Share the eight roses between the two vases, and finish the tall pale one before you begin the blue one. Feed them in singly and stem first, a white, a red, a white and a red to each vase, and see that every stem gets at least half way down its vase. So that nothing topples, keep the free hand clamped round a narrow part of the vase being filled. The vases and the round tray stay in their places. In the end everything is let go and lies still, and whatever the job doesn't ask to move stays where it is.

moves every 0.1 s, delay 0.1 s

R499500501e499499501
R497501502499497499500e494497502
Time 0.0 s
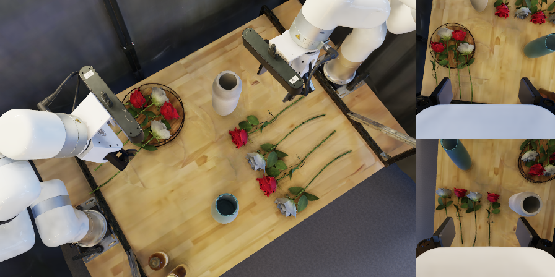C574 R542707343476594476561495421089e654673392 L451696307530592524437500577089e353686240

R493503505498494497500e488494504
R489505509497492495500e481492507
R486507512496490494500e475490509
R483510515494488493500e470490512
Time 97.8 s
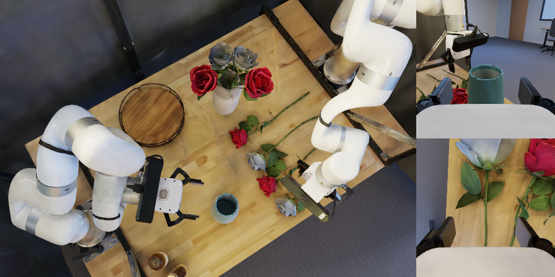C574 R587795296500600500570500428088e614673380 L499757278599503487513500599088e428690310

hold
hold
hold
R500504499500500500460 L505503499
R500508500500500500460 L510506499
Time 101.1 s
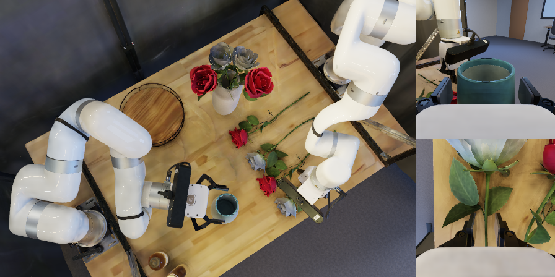C574 R587809296500600500570500428028e610678373 L518768275599503487513500599088e423718329

R500502500 L502501499
R500502500 L503501500
L502501499
hold
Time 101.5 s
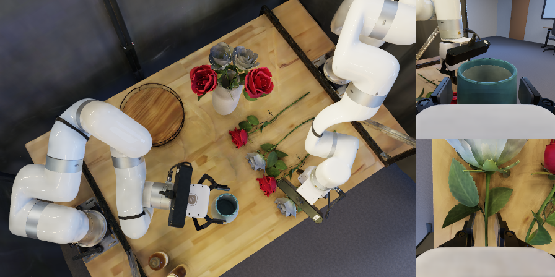C574 R587810296500600500570500428028e610678372 L519768275599503487513500599088e423719330

Le496503502
Le496503502
hold
hold
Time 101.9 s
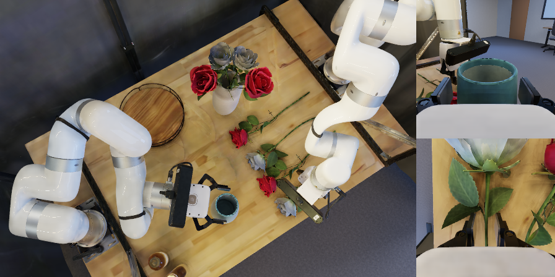C574 R587810296500600500570500428028e610678372 L519768275599503487513500599088e423720330

hold
R500501500500500500471 L500500500500500500478
R500500500500500500471 L500500500500500500478
R500500501500500500481 L500500500500500500483
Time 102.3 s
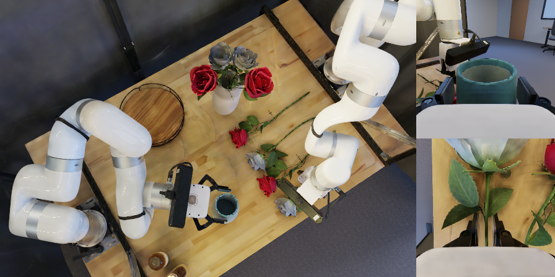C574 R587810296500600500570500428004e610678372 L519768275599503487513500599077e423720330

L500500501500500500489
L500500501500500500489
L500500500500500500489
hold
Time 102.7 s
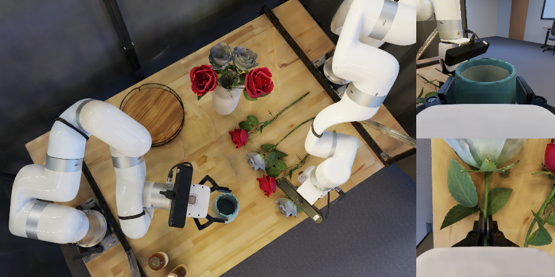C574 R587810296500600500570500428003e610678373 L519768275599503486514500599078e422720330

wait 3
R500494500
R500488500
R500485499
R501485498
R500489498
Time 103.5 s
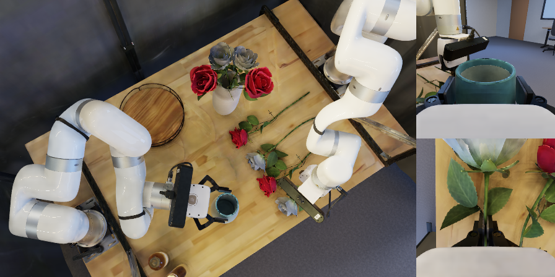C574 R587805296500600500569500428003e611676375 L519768275599503486514500599078e422720330

R500489498
R500487500
R501485499
R500484499
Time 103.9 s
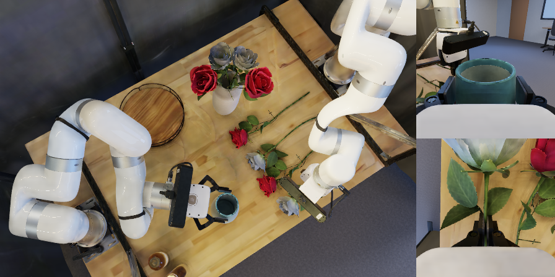C574 R587800296500600500569500428003e612675377 L519768275599503486514500599078e422720330

R500489499
R500495498
hold
hold
